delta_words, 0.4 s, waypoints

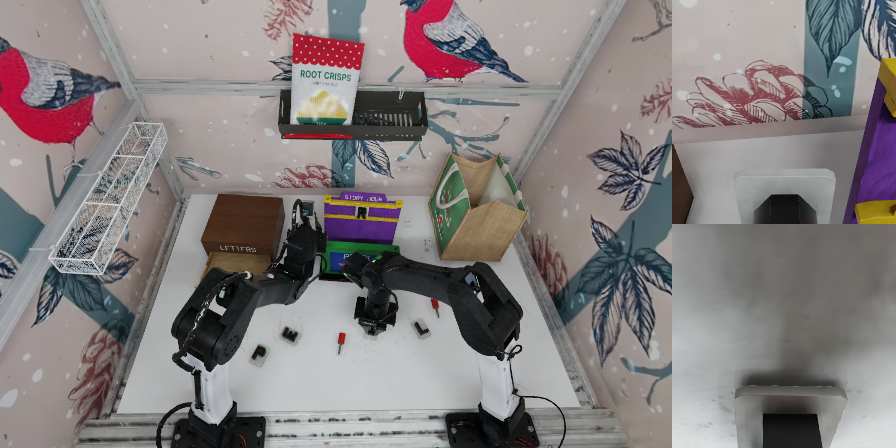R 116 897 365, -3 98 -21, 98 -1 -19, 18. L -52 748 616, 7 21 98, 100 1 -7, 23. Camera 919, 2 78 63, 100 -2 0

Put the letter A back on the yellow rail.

R left 2 up 1 away 1 tipaway 0 close 12 L right 6 up 17 away 4 tipaway 4 ccw 1 tipright 1 close 23
